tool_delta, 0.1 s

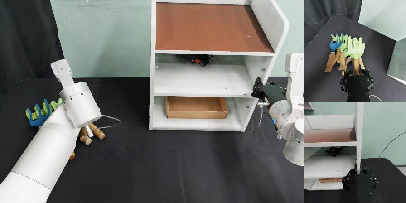R 324 502 567, 1 21 98, 100 0 -1, 11. L -190 623 507, -22 83 52, 86 -9 50, 21. Camera 719, 2 72 69, 100 -3 0

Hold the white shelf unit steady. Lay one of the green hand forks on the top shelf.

R500500500500500500489 L510501489500501500479
